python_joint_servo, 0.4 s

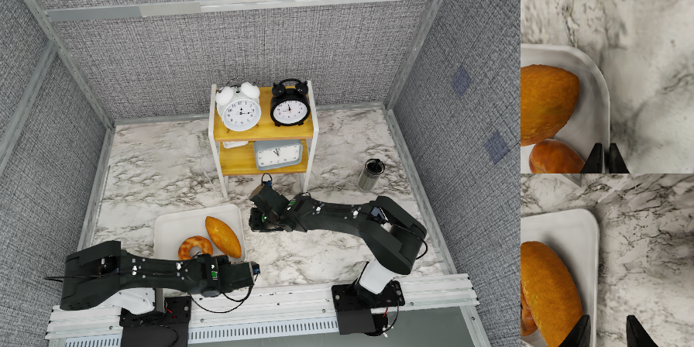R joints 52 92 51 -17 -2 52, 228 4 76, 29 44 -85, 9 -90 -43, 29. L joints -81 80 33 -38 -28 6, 107 112 32, 48 -2 -88, -88 -8 -47, 7. Camera -182 -6 997, 54 -2 -84, -6 -100 -2
right.servo_j([0.915, 1.597, 0.896, -0.302, -0.040, 0.903])
right.gripper.move(0.029)
left.servo_j([-1.421, 1.389, 0.574, -0.661, -0.484, 0.099])
left.gripper.move(0.007)

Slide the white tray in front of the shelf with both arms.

right.gripper.move(0.028)
left.servo_j([-1.442, 1.425, 0.580, -0.616, -0.442, 0.070])
left.gripper.move(0.000)
